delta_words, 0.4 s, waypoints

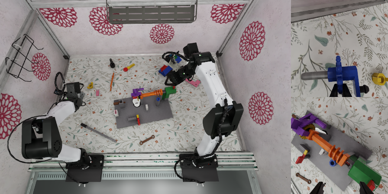R 115 682 426, -54 83 12, 66 34 67, 42. L -444 830 405, -45 74 50, 40 -33 86, 6. Camera 905, -1 90 44, 100 2 0

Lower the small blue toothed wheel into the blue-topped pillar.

R left 19 up 24 near 6 tipnear 3 cw 14 tipleft 5 close 7 L right 63 up 28 away 31 tipaway 2 cw 15 tipright 4 close 6
